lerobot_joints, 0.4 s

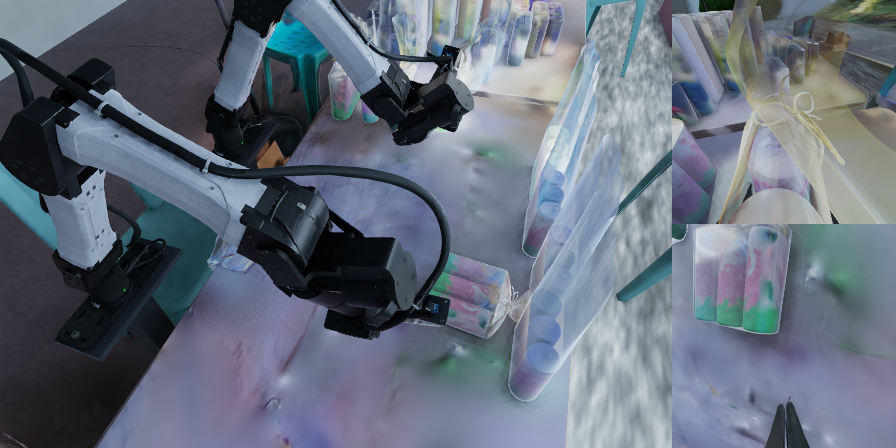R joints 1 116 88 -43 -23 6, 454 -122 79, 30 41 -86, 5 -91 -41, 0. L joints 2 122 72 2 -71 -42, 446 376 102, 19 96 -22, 98 -20 -5, 38. Camera 540 -419 606, -29 60 -75, 93 36 -8
{"right_j1.pos": 1.2, "right_j2.pos": 115.9, "right_j3.pos": 88.3, "right_j4.pos": -43.2, "right_j5.pos": -23.1, "right_j6.pos": 6.5, "right_grip.pos": 0, "left_j1.pos": 2.0, "left_j2.pos": 121.6, "left_j3.pos": 72.4, "left_j4.pos": 2.4, "left_j5.pos": -71.1, "left_j6.pos": -41.7, "left_grip.pos": 41}

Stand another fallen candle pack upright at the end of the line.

{"right_j1.pos": 1.2, "right_j2.pos": 115.9, "right_j3.pos": 88.3, "right_j4.pos": -43.2, "right_j5.pos": -23.1, "right_j6.pos": 6.5, "right_grip.pos": 0, "left_j1.pos": 4.9, "left_j2.pos": 123.8, "left_j3.pos": 70.5, "left_j4.pos": 6.4, "left_j5.pos": -79.1, "left_j6.pos": -44.1, "left_grip.pos": 0}
